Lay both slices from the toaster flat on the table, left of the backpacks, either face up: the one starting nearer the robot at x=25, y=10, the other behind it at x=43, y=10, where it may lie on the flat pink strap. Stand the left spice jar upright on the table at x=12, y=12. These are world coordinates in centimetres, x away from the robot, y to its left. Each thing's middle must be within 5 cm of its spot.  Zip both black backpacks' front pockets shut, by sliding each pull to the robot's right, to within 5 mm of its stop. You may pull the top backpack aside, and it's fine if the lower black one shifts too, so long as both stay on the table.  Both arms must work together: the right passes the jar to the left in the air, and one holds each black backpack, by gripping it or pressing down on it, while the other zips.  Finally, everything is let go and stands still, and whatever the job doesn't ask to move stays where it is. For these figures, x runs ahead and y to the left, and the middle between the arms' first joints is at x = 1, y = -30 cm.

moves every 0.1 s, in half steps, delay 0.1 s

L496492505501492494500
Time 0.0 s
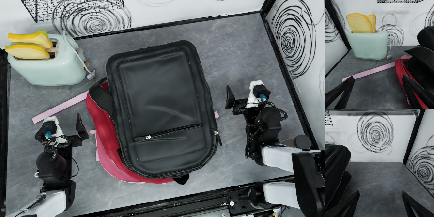C571 R567691339484520597599501516095 L418689310486516598599498515095

L492484509501486487500
L483462525499468471489
L469436541503450458489
L459422550502434444486
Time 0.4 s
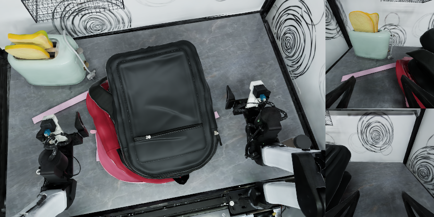C571 R567691339484520597599501516095 L418686313480517596597492521087

L449436543497424437491
L442456534488418432486
L441466527485416430491
L442474523483416429487
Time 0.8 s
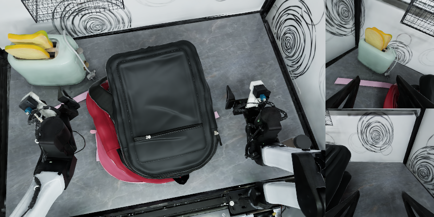C571 R567691339484520597599501516095 L413668324457521588579462548070

L447482516480418430491
L450488511479418432486
L454486506480420435491
L459496508479428443490
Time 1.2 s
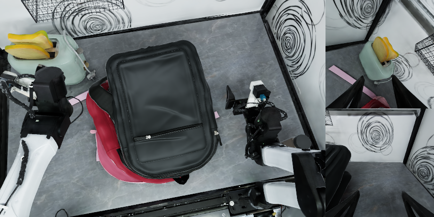C571 R567691339484520597599501516095 L407657335440541569540440570053

L459508508478436451495
L465526520478452466500
L475536533477466477500
L486542537480480487500
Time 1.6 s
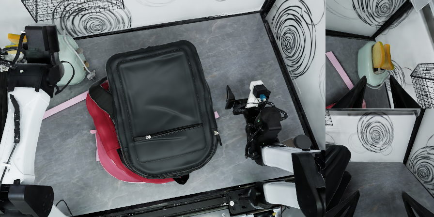C571 R567691339484520597599501516095 L403652345436557552505436576046

L491540542482488492500
L491532525483492495500
L490524513486494498500
L490520493485496500500
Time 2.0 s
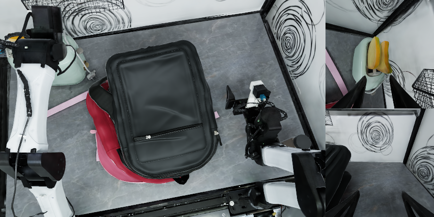C571 R567691339484520597599501516095 L403655355436561547498438578046

L489518484487496501500
L491514485489496500500
L490514487491496500500
L491512490491496500500
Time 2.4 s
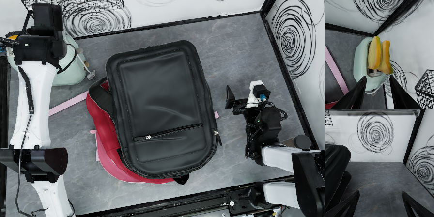C571 R567691339484520597599501516095 L402656355436562545497440580046

L491514490491496500500
L491512492493496501500
L492512492495498502500
L495506496
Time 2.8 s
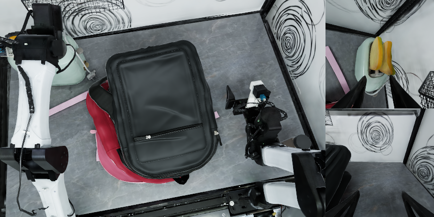C571 R567691339484520597599501516095 L402657354436563543496442581046

L499504497
L498492499
L500490500
L498490499
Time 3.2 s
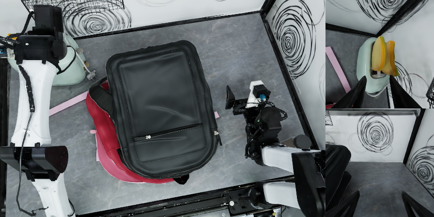C571 R567691339484520597599501516095 L401659354435564541496443582046

L498488499
L501486498
L501486498
L501486498
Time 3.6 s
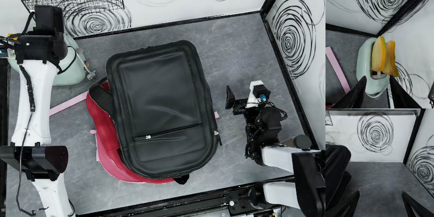C571 R567691339484520597599501516095 L401660354435564541496443582046

L501488498
L501488498
L501488498
L501492498
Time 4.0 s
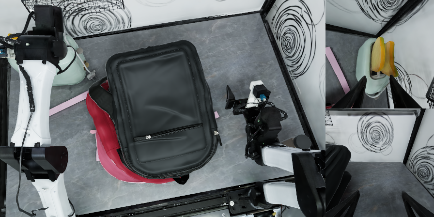C571 R567691339484520597599501516095 L401659354435563541496443582046

L501494498
hold
hold
hold
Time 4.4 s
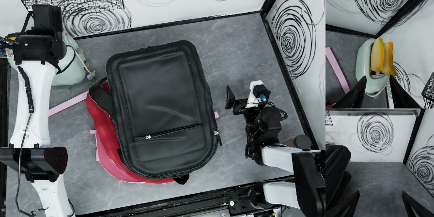C571 R567691339484520597599501516095 L401658354435563542496442582046

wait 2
L492506503
L484508506
L461514514498502499500
L442522518
L428532525494502498500
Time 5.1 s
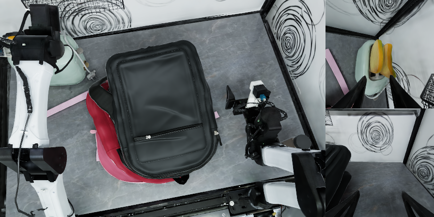C571 R567691339484520597599501516095 L398657354434562542497442581046

L427542532493504497500
L444558534491506496500
L460580531486508496500
L476592525482508496500
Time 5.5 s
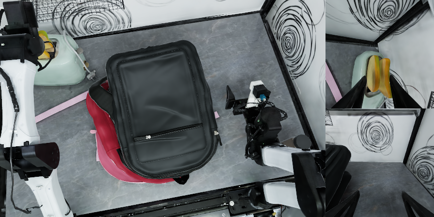C571 R567691339484520597599501516095 L386656355433561541496441581046

L484594521482506496500
L488578519486504496500
L488572519488502497500
L491568516489502495500
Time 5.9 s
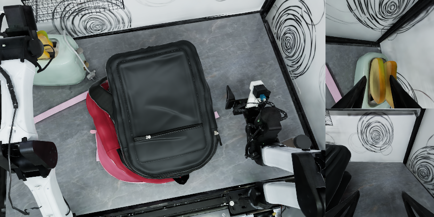C571 R567691339484520597599501516095 L383662356433563539498445584046

L495564515489502495500
L496562514489502495500
L496560514491502496500
L498560514491502496489
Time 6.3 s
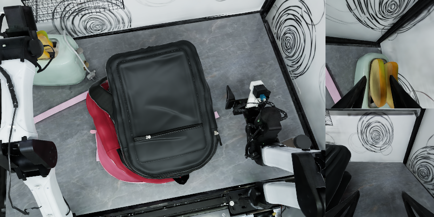C571 R567691339484520597599501516095 L383663357433563539499446584046

L498560514492502494489
L499550513493500495484
L499538508495500496489
L500524504497500497485
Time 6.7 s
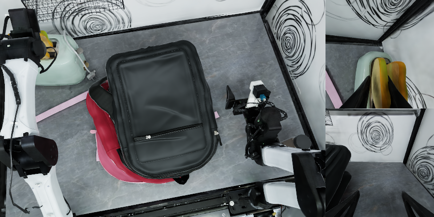C571 R567691339484520597599501516095 L382669358433565537498449586028

L500516504499500497490
L500518504499500497479
L500518504499500497484
L500516504499500497490
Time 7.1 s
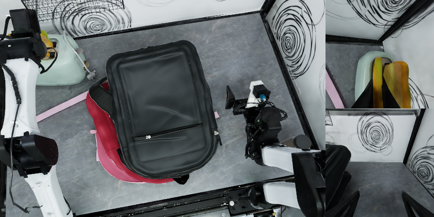C571 R567691339484520597599501516095 L382669358434565537498450586009

L501512507501500498492
L500512509501500498492
L500512509503500499492
L502502505
L502492501
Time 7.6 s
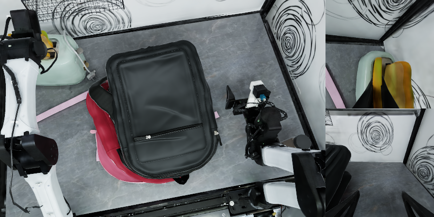C571 R567691339484520597599501516095 L382670358434566536498451587008

L501472494506500496492
L502452486508502497492
L501432477511502496492
L503412468512502497492
L503396462514502497492
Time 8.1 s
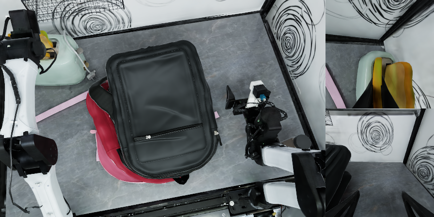C571 R567691339484520597599501516095 L382670357435567536498450587008

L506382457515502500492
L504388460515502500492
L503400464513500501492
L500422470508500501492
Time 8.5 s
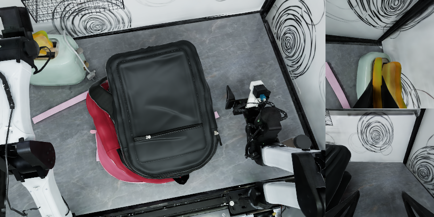C571 R567691339484520597599501516095 L382662355436566540498447585004

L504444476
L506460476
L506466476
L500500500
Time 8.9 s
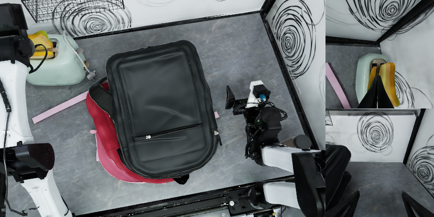C571 R567691339484520597599501516095 L382658354436565541497445583000

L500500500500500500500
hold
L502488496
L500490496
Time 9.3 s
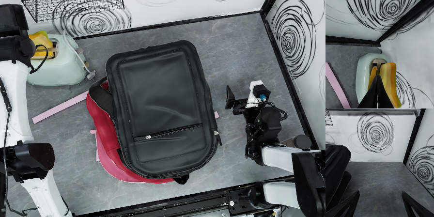C571 R567691339484520597599501516095 L382659354436565541497445584000

L500492496
L500492496
L509484493500500500514
L517476490500500500508
L538478488497500501516
L552490486495498502509
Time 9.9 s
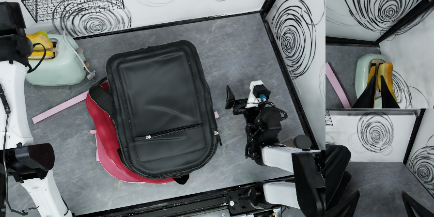C571 R567691339484520597599501516095 L382655353436564542498443582011

L570512485490498502521
L575526483486496503514
L565528480488494503517
L553522477489492506511
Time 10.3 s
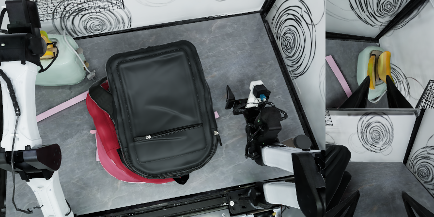C571 R567691339484520597599501516095 L394654353437565543500445584034

L535520480491490507509
L521516481491490505500
L508514486493492506500
L500514491496494505500
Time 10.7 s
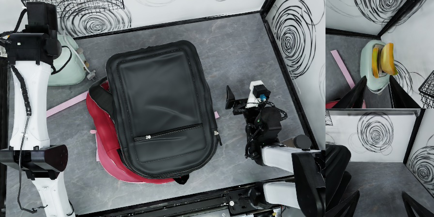C571 R567691339484520597599501516095 L401655351436566540499447585045

L497514492494494504500
L497512492496496505500
L498500495498496504500
L498506495498496506500
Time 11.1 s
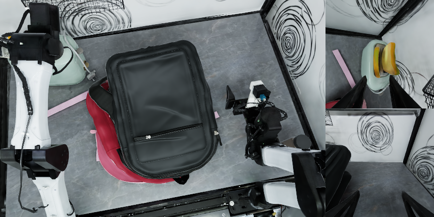C571 R567691339484520597599501516095 L401657350436566538498449586045

L498496495
L497498497
hold
hold
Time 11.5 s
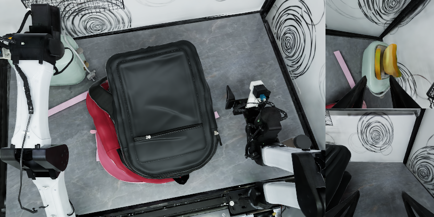C571 R567691339484520597599501516095 L400657350434565537498449586045

hold
hold
hold
L502496501
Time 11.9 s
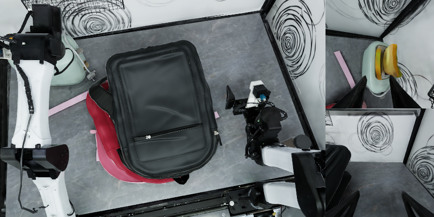C571 R567691339484520597599501516095 L400657350433565536498450586045

L500496500
L500496500
L497502503
L493508506
L483524514
L476532520
L469532526503502499495
L460526526503502499495
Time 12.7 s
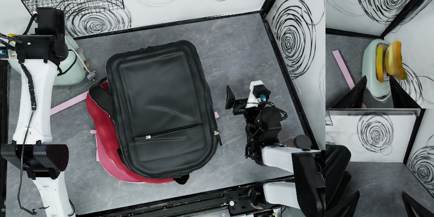C571 R567691339484520597599501516095 L400663352433566535498451587044

L458522526503502499494
L461530525498502499500
L468542523493504497500
L470552524488504497500
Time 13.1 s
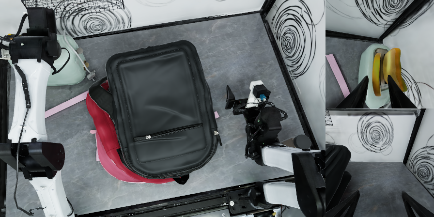C571 R567691339484520597599501516095 L393663354432564536497448586038

L476552525490504498500
L481546518490504498500
L491536511491504496500
L493530510493504497500
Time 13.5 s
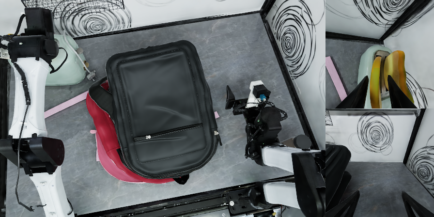C571 R567691339484520597599501516095 L390667356431564534497450587038

L495530511493504497462
L495532507493504497462
L495530507493504497485
L494530508493504495493
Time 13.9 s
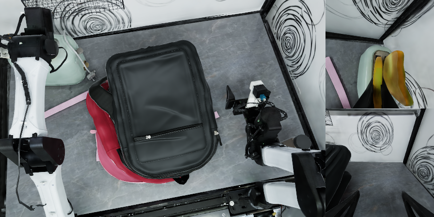C571 R567691339484520597599501516095 L390667356431564535497450587008

L495528507493504495493
L497526507494502498492
L498524504
L500524504
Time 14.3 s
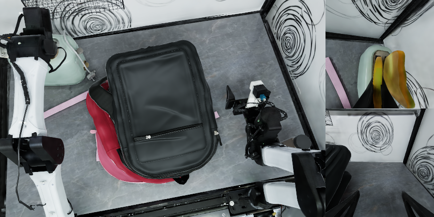C571 R567691339484520597599501516095 L390667357432565535498451587008

L501522503
L501522503
L501522503
L501522503
L501522503
L501522503
L501522503
L501522503
L501522503
L501522503
L501522503
L500516500
L502510496497500497493
L500492489500502496493
L502476481502502496493
L500458474504502495493
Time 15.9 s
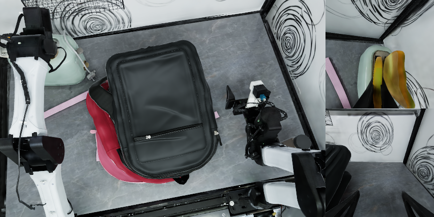C571 R567691339484520597599501516095 L389668357432565535498451587008

L502440466506502496493
L504422460508502497493
L505404452510502498493
L506390450511502500493
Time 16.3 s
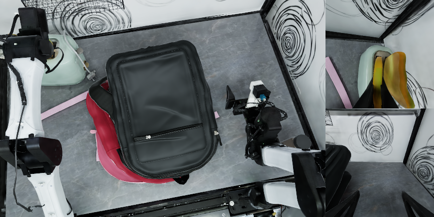C571 R567691339484520597599501516095 L389667356435567536497451587008

L506382450514502502493
L504384451514500504493
L502392455514500504493
L501404461514498504493
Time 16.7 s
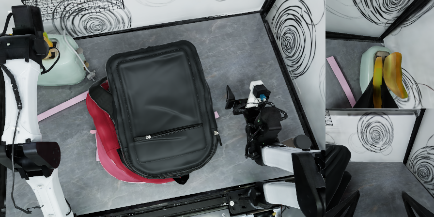C571 R567691339484520597599501516095 L389662353437568537497450587008

L502416466513498506493
L501418468513498506493
L502418470513498506493
L502420470513498506493
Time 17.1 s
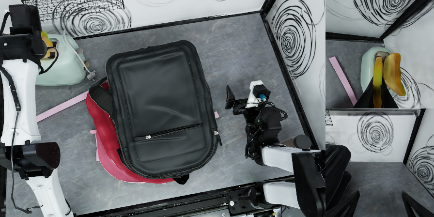C571 R567691339484520597599501516095 L389661352437568537497451587008

L502420470513498506493
L501426472513498506493
L501438478511498505493
L500460489509498504493
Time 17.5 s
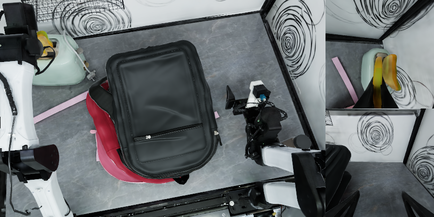C571 R567691339484520597599501516095 L389654349436567539497448585008

L501486498
L500506504
L499510506
L499510506
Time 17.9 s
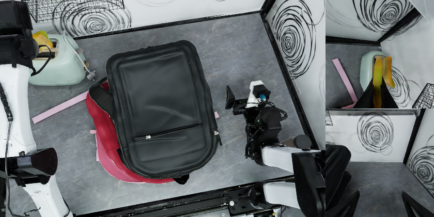C571 R567691339484520597599501516095 L389649348435564540498445584008

L499510506
L499510506
L499510506
L500510504
L500510504
L500512504
L501510503
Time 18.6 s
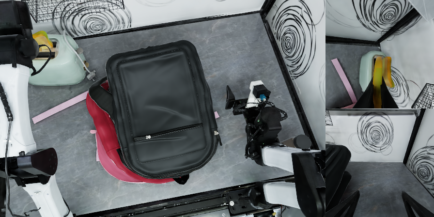C571 R567691339484520597599501516095 L389649348435564541498445583008

L501510503
L504510486
L508510471
L517502431
L521466400516500498493
L518482373519504491493
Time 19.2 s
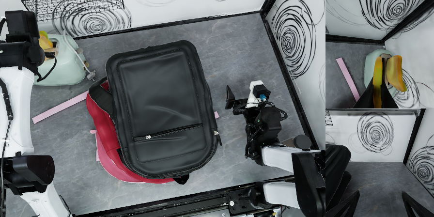C571 R567691339484520597599501516095 L390658343435567536497450586008

L510510371524504484493
L501536387534506478493
L493548396538506473493
L490552402541508470493
